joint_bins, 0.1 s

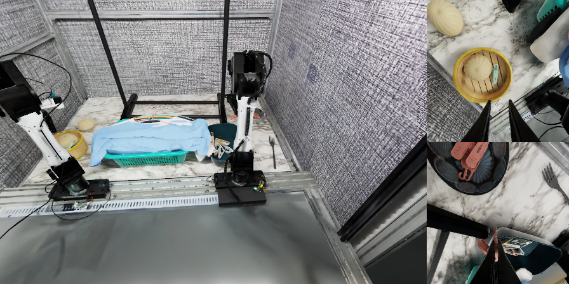R joints -5 105 84 -69 5 58, 330 -346 113, -3 -8 -100, -90 -44 7, 3. L joints 45 89 74 -79 15 79, 207 449 157, 12 -25 -96, -56 -82 14, 26. Camera -496 -160 669, 75 -6 -66, -8 -100 0

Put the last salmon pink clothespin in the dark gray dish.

126 132 133 127 130 112 0 128 128 128 128 128 128 73
